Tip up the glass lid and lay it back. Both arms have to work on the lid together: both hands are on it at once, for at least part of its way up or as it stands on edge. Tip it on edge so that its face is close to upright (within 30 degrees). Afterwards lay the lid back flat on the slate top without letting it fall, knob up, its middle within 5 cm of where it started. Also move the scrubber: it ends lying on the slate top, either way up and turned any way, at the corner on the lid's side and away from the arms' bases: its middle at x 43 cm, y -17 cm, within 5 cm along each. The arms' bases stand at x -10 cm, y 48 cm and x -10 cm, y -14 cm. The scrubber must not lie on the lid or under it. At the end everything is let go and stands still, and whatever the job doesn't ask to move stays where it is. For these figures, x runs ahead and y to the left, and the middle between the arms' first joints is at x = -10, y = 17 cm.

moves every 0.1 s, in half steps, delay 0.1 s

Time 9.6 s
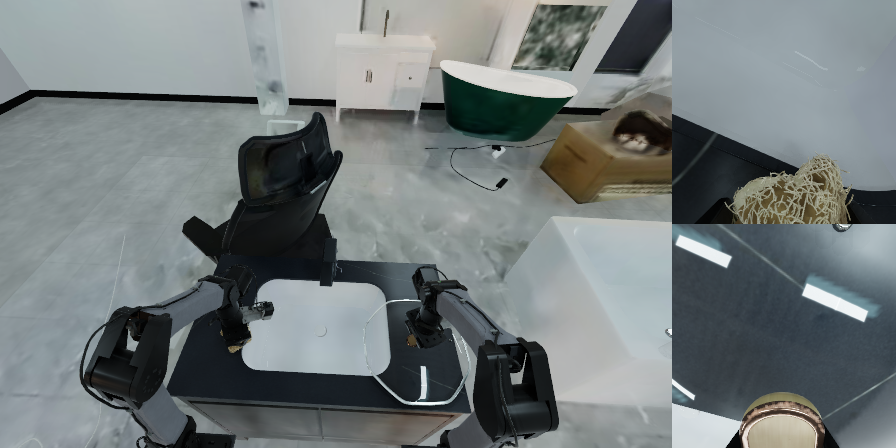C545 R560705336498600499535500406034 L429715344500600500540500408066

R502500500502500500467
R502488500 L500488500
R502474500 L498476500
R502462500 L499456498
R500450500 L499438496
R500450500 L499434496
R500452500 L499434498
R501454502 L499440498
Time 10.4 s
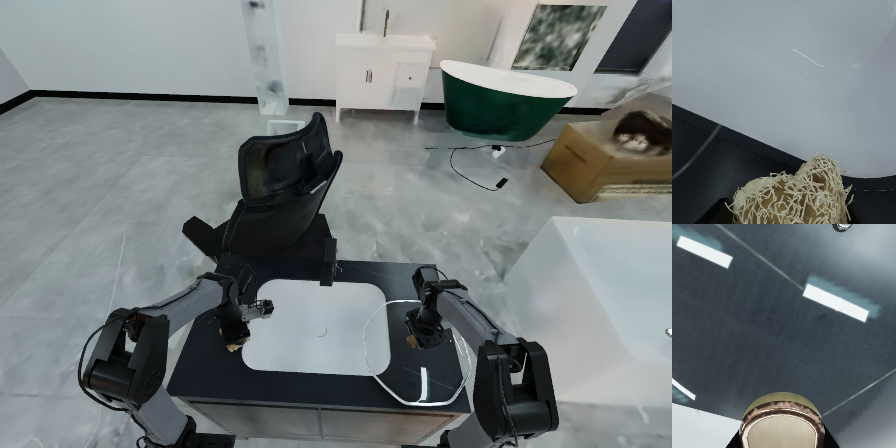C545 R560705335498600498535499406034 L429711344500600499539499408066

R501454504 L497446495
R501454504 L499452496
R501454504 L499456498
R500458506 L498460500
R500466506506498500490 L500462502
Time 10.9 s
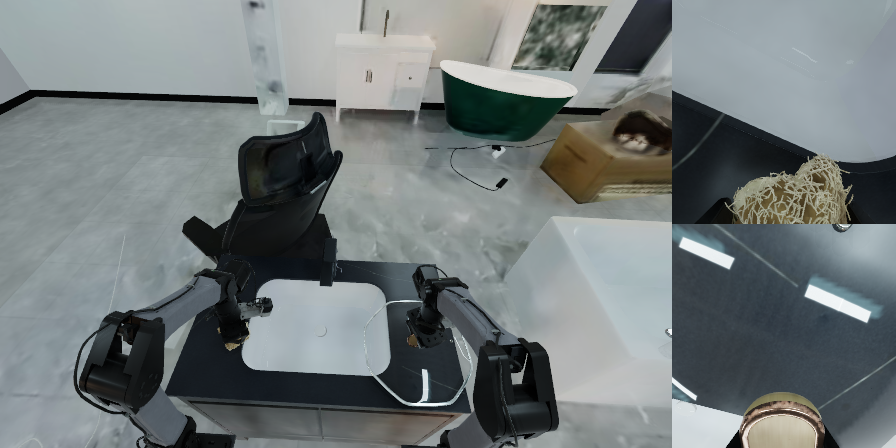C545 R560703335498600497535498406034 L429708343500600498539498408066

R499476504 L500464502
R500486502 L500464502506498500490
R501496502 L500468502
L500480500
R501502504 L499494498
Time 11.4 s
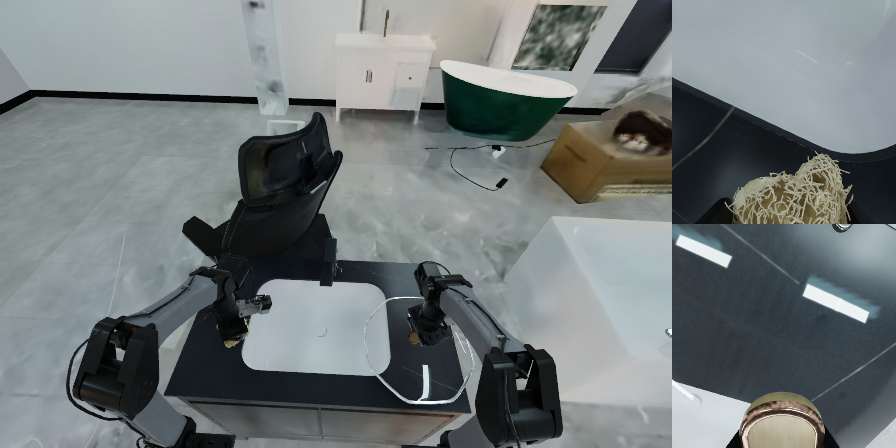C545 R560699335498600499536499407034 L429704344500600501539500408065

R500502506 L499504498
R500502506 L500504498
R500502506 L500504500
R500502506 L500504500
R500502506 L500504500
R501502504
R500502506
R501502504
R501500504
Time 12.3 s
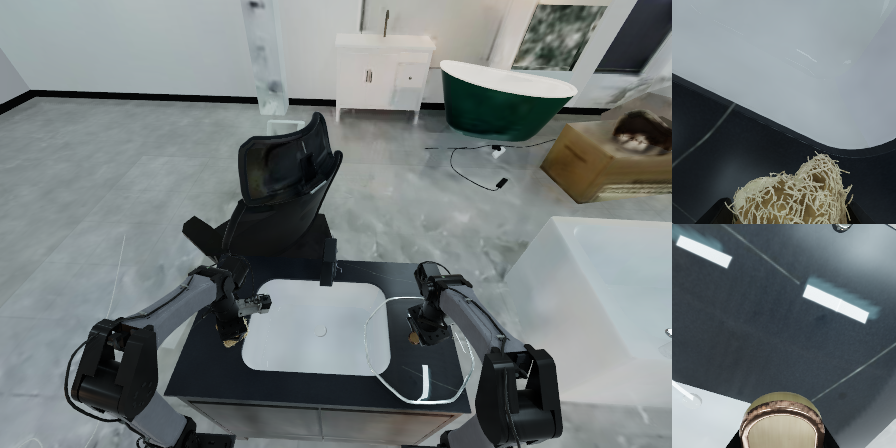C545 R560699335498600499536500407034 L429703344500600500540500408065

hold
hold
hold
R502494507504502501490 L519502490500496500490
R501486511509500504490 L538502481500490500490
R502476517517500506490 L560502468498482500490
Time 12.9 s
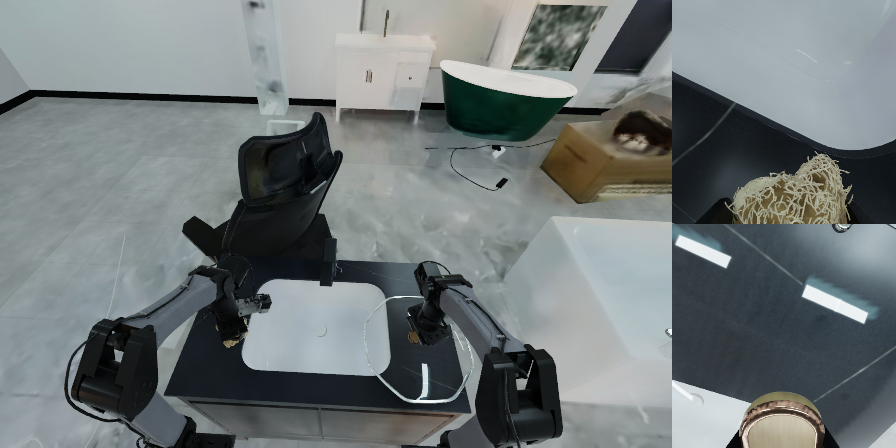C545 R560699336498600500536500407034 L430703343500600500541501409065

R502464523522500510490 L575502457499478498490
R501454527528500513490 L578498454500472498490
R498452531531500516490 L578496454500470498490
R496452532533498517490 L577492456502466499490
R494454533533498517490 L575492455500466498490
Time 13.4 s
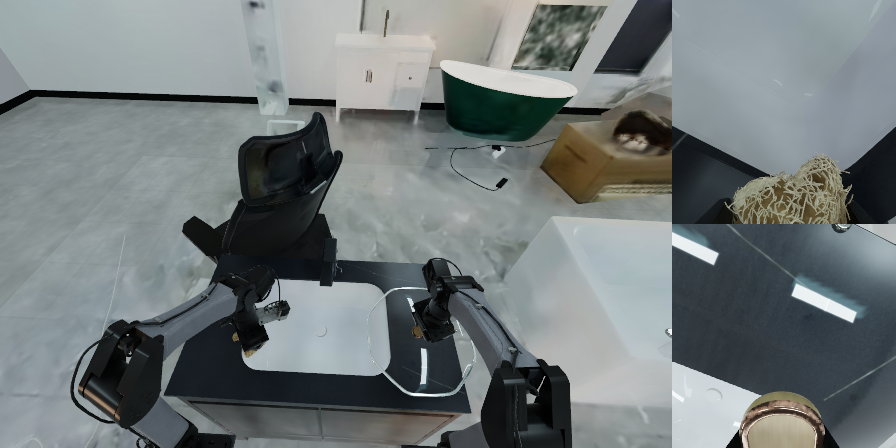C545 R562694338495599510535511407034 L445704336499600500550500413065

R493456537535498517490 L575492455500464498490
R493458537536498519490 L577492456500464498490
R492460539536496519490 L579490458500464498490
R492462539538496520490 L582490461500466498490
R492466539538496520490 L582492463500466498490
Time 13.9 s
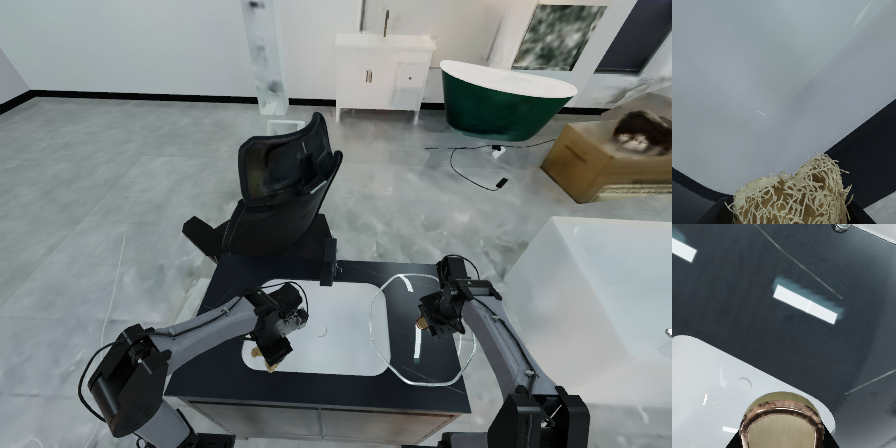C545 R564686342490596525533527409034 L460703327499600501563501423065

R490468539540494520490 L580496460498466500490
R490468539542494521490 L579498458496464501490
R489466543545494519490 L581498458496464501490
R490462547547494520490 L581498458496466499490
R489458551550492521490 L579500456496466501490
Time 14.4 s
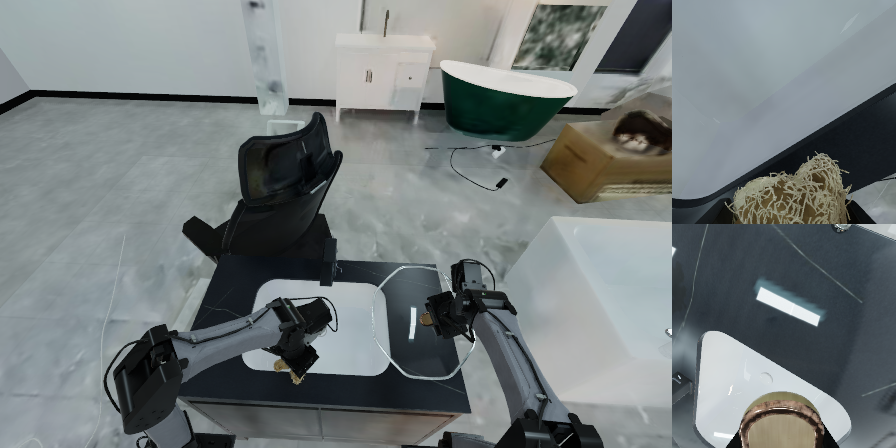C545 R565683342484591537529541413034 L477702320500600502576501435065

R490454555553492519490 L577506456496466501490
R490452555555490520490 L577514456496468501490
R490448557557490520490 L559532461496472501490
R490444557559490519490 L545544470496478501490
R490442557557488519490 L529552485496484499490
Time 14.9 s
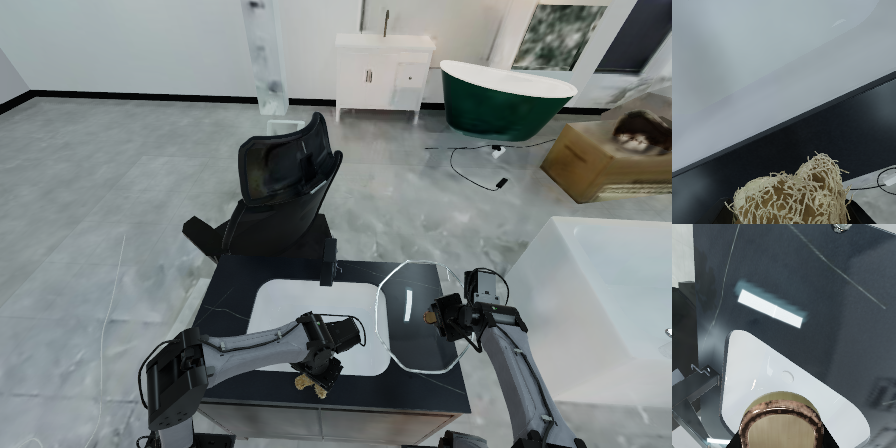C545 R567681344479584550524554419034 L490705312499600501585501448065

R487438559558488517490 L524554494499490498490
R487438559556486514490 L518550494
R486438556554486514490 L512548493
R484438554551486511490 L510538492
R485440552549486510490 L508528492
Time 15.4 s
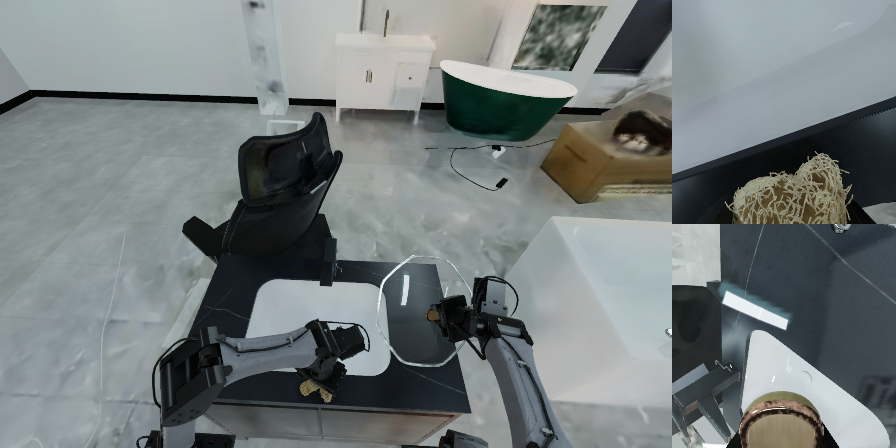C545 R568680345475577559519563425034 L492711312499600501588501453065

R483440549546486507490 L508520492496502499527
R484442548544488507490 L505518489496502499527
R484444546542488506490 L505518489496502499524
R484444546542488506490 L505518489
R484444546540488506490 L502516490
